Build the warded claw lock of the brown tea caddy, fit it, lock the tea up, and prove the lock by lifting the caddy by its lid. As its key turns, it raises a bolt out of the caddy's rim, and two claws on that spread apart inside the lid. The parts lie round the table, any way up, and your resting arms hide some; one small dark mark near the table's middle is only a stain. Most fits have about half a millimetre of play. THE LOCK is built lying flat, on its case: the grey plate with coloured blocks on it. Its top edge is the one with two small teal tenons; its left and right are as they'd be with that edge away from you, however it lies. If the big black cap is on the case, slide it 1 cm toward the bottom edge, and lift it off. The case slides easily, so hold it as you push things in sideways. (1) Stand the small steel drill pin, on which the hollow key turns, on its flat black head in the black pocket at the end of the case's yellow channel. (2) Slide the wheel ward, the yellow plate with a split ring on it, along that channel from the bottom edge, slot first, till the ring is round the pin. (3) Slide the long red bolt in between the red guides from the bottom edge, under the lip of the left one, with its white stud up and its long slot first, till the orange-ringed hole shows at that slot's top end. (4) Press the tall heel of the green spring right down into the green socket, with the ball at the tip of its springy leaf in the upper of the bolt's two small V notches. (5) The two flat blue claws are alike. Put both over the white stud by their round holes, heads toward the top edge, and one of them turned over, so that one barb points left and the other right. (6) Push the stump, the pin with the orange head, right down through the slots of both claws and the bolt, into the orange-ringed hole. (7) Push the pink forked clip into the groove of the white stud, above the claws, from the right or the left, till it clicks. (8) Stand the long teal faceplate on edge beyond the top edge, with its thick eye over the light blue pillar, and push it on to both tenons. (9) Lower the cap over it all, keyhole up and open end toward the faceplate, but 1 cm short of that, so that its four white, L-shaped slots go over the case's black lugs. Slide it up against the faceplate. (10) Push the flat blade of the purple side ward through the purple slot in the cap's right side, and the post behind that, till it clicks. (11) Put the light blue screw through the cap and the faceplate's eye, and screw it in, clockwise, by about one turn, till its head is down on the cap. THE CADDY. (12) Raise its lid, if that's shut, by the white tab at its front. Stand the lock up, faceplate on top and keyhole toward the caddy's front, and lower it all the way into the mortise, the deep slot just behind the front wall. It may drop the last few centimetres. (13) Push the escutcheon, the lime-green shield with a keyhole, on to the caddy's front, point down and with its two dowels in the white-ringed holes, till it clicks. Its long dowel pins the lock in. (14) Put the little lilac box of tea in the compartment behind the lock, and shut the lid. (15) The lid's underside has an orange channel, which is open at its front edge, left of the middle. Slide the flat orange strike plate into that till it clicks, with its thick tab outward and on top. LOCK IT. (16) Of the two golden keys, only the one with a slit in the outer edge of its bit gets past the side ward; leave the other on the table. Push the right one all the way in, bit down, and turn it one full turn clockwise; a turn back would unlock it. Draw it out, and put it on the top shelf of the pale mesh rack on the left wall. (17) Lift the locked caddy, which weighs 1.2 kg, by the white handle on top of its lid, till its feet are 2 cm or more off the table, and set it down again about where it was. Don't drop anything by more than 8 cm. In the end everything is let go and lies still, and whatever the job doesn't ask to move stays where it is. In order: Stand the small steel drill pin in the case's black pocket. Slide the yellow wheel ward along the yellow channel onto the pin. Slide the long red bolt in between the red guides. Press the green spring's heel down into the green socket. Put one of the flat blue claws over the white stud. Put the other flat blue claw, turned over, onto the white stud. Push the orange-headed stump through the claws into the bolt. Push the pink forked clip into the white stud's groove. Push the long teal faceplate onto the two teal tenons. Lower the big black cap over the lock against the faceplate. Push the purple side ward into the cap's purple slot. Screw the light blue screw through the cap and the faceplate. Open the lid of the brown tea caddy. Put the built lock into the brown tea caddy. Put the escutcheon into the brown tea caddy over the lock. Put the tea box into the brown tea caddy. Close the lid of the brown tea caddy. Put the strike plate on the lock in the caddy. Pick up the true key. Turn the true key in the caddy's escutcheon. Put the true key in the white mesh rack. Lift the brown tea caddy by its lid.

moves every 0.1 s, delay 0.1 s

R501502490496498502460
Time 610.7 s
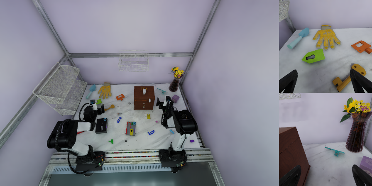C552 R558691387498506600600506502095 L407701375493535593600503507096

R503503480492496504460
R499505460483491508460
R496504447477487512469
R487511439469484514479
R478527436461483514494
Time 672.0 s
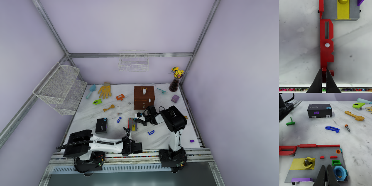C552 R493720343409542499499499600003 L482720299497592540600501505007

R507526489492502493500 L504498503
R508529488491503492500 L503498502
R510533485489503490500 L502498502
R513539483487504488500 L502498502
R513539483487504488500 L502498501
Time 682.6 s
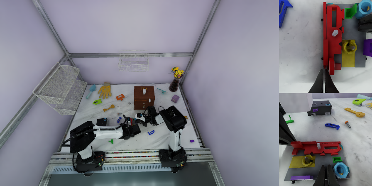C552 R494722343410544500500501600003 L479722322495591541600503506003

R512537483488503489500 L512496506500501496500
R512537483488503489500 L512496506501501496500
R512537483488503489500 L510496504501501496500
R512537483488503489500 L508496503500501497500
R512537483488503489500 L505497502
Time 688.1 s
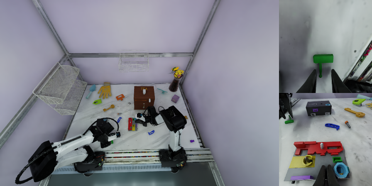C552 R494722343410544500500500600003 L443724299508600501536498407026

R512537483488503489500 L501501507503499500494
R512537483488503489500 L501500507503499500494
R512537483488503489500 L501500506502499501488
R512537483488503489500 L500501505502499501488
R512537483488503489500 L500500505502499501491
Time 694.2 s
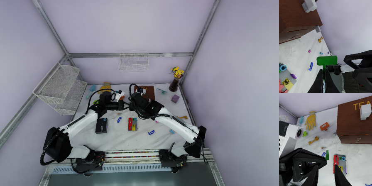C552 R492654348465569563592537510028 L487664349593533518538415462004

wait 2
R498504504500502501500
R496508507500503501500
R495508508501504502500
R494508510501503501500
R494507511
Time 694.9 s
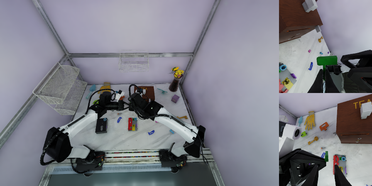C552 R491656349466569564592537509028 L487664349593533518538415462004

R494506511
R495506511
R495506510
R494507510
R495506507
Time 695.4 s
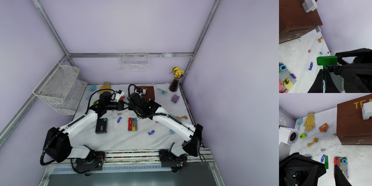C552 R490658352467569564592538508028 L487664349593533518538415462004

R496504505
R496502503500500501494
R497501503500500501494
R497501503500500501488
R497502503500500500488
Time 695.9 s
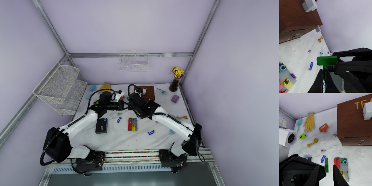C552 R490659352467569565592538507021 L487664349593533518538415462004

R497502502500500500489
R497502501500500500492
R498500500500499501494
R498499500500499501495
R498499500500499501495
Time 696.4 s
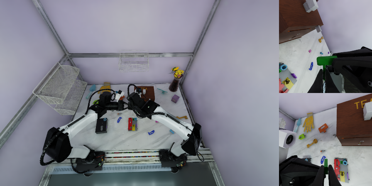C552 R490659353467569565593537507006 L487664350592533519538415463004

R498499500500499501495
R498499500500499501504
R498499500
R498499500
R498499500
R498499500
R498499500
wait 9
L501499500500500499514
L501499500500500499511
L500500500500500500507
R505503498
R506505498499501497500
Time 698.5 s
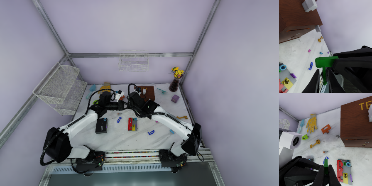C552 R488658353464567565591541509006 L487664349593533518537415462015

R506505498499501496500
R506505498499501496500
R506505498499501497500
R506504499499501497500
R504502499
R503500500
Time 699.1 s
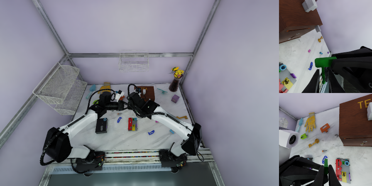C552 R489659353465568564592539508006 L487664349593533518537415462015

R502499500
R501498501
R500498501
R500498501
R499498500
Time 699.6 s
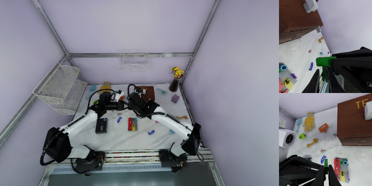C552 R489660353467569564592538507006 L487664350592533519538415463015

R499498500
R499498500
R499498501
R499498500
R499498500
R499498500
R500498501
R500498501
R499498500
R499498500
R499498500
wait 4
L495497500
L490496500
R499514498497500497500 L473490495
R498529495493499493500 L457483491501500499500
R497555493487499486500 L443494482500493509500
R497578491482499481500 L439509473499488519500
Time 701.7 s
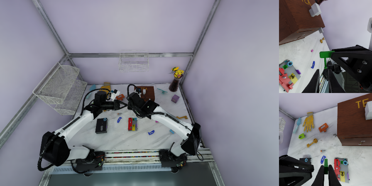C552 R489663353469571563593535507006 L474660349591534525541417463015

R498592488479498477500 L443541469496486527525
R500595485478498476500 L445571472494485531525
R503593483478498477500 L450597478490486532513
R503590481478499478500 L454605482490487531500
R504573483483499485500 L460595488493490527500
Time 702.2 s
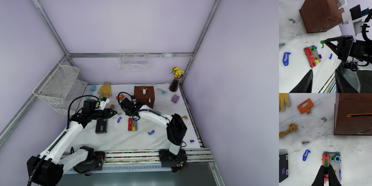C552 R487692353489588546599510504006 L457676339573558536568432472039

R504557485488500491500 L464584492497492523500
R504537487493500497500 L473559499500494517500
R503530489495500499500 L481540504503496512500
R502526490495500499500 L489519508504497507500
R502523490495500499500 L493511508503498504500
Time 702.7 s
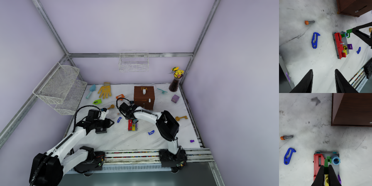C552 R487708351497592539600501504006 L447703333553576537584450481039

R503520490495500498500 L495508505
R504519489494500498500 L496508503
R505518488494500498500 L497509501
R505518488494500497500 L497509500
R506517488494500497500 L497508499
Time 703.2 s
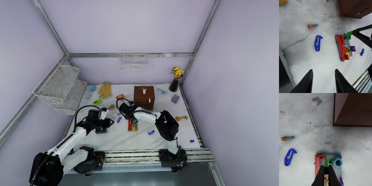C552 R486709351496592539600502504006 L446703335552576539585452480039

R506517488494500497500 L498504500
R506515489495500497500
R504510492496500498500
R502504495
R501501497
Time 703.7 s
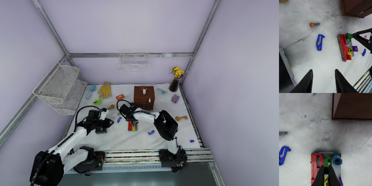C552 R488713349498594535600501504006 L445705335551577539586452482039

R502500498
hold
hold
hold
hold
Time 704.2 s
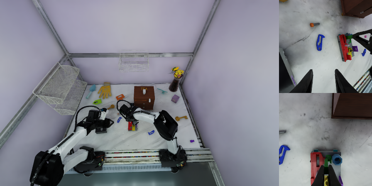C552 R488713348499594534600500504006 L445705335551577539586452482039

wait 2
R502501502
R504503503501500499500
R505503504
R503502505
R501502506
R500501506
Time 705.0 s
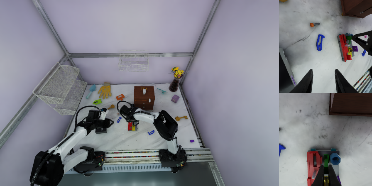C552 R489715347500594533600499504006 L445705335551577539586452482039

R500500506
R500500505
R500499505
R500499505
R500498505
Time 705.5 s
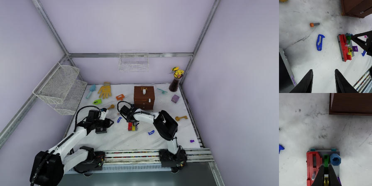C552 R489716347500594534600499504006 L445705335551577539586452482040

R500498505
R500498505
R500498505
R500498504
R500499503
R500499502
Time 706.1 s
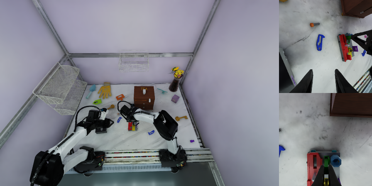C552 R489716348499594534600499505006 L445705335551577539586452482040

R500499502
hold
hold
hold
hold
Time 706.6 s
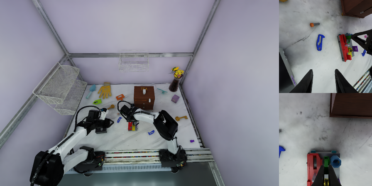C552 R489716349499594535600499504006 L445705335551577539586452482040

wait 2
R500501501
hold
R500502501
R500505500
R500507500
R501509499500501500500
R502511498
R507518493496501497500
R509522489494501496500
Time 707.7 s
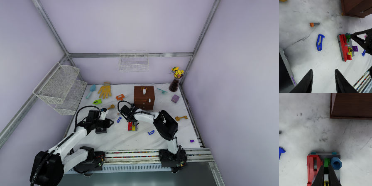C552 R489716349498593536600500504006 L445705335551577539586452482040

R510523488493501495500
R512524486492501495500
R513525483491500494500
R515524481490500494500
R516526480489500493500
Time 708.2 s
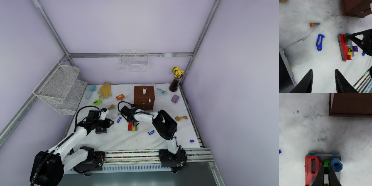C552 R490718349500594535600499504006 L445705335551577539586452482040

R518528478488500492500
R518530477488500492500
R519532476487500492500
R520534474486500491500
R520534474486500491500
R520533474486500491500
R520533474486500491500
R520533474486500491500
R520533474486500491500
R520533474486500491500
R520533474486500491500
R520533474486500491500
R515525481490500493500
R510516487493500495500
R506508494497500498500
R501500499500500500500
hold
R502501498
R502501498499500499514
R502501498499500499510
R502501498499500499506
R502501498
R502501498
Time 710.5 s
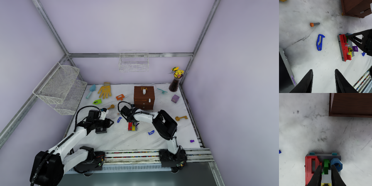C552 R490718349500594535600499504016 L445705335551577539586452482040

R502501498
R502501498
R501501499
hold
hold
hold
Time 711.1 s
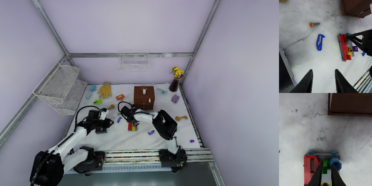C552 R490718348501594535600498504016 L445705335551577539586452482040

R500499499
R499497498
R499489495
R498481492
R498462492500498501500
R497443492501497502500
R500443486501485502500
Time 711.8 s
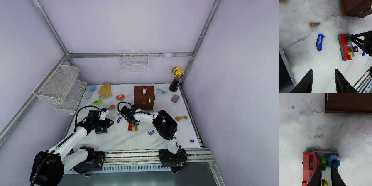C552 R492716347503595532600495504016 L445705335551577539586452482040

R505454479499473501500
R510473471497462499523
R511488467495457497523
R509493467496454497513 L503502503497501503500
R504490469498452500500 L506503506495502507500
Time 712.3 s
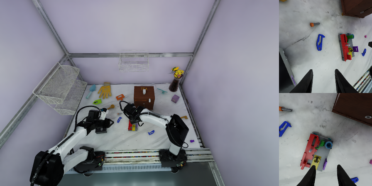C552 R496703340495595531593493537038 L445705335551577538586452482040

R503487472500452503500 L511505514490504515500
R501485473502452505500 L514503523489505523500
R500485474504452506500 L513505528489506529500
R499486473505451506500 L508509526489507533500
R499486473506451507500 L502511519489507533500
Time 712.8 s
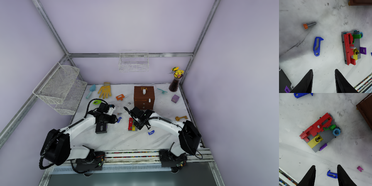C552 R502701329483596523560491580039 L453708342537591521592467479040

R499486474507451508500 L499511515490508533500
R498486474508454508500 L495508509493507527500
R497487475509456509500 L491505504494506523500
R495488479508464509500 L488502498496504516500
R494490484506472508500 L489500498498503511500
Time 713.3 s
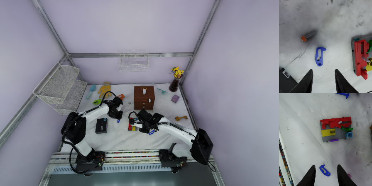C552 R507698321470594518512485598039 L458712349510599509596492473040

R491491490503481507500 L491499497499502507500
R490493493501488507500 L494499499499502505500
R491494494500493506500 L495499500500502504500
R491494495499495506500 L496498500500501504500
R491494495499496506500 L497499501500501503500
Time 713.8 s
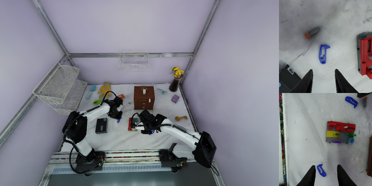C552 R507697319465592516495481598039 L456713348505600507596497472040

R491494495499497507500
R492495496499498506500
R494496497500498504500
R496498499
R498499499
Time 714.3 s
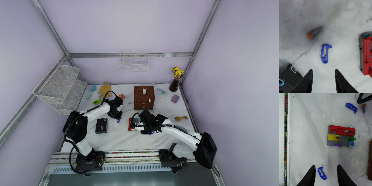C552 R505696318460591514493482598039 L455713348503600507596499471040

hold
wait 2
L501509500
L501518500
L501518500
L500522499
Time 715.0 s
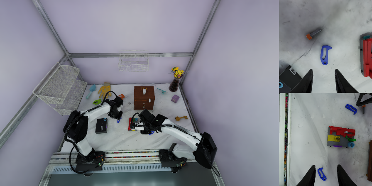C552 R505696318460590514493482598039 L455714348503600507596499471040

L500521500
L501521500502500499500
L500517500
L500514500
L501512501
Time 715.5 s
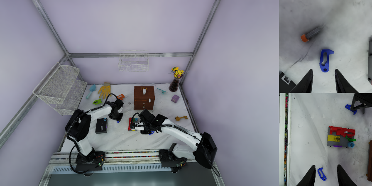C552 R505696318460590514493482598039 L455720348503600507596499471040

L500514500
L499514499
L498514498
L498513499
L498511498
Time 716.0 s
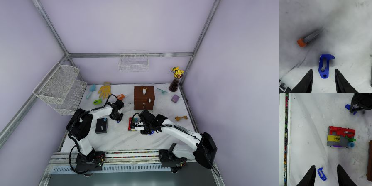C552 R505696318460590514493482598039 L456723349503600508596499471040

L498508498
L498506498500500501494
L498506498500500501494
L498506498500500501488
L498505498500500500488
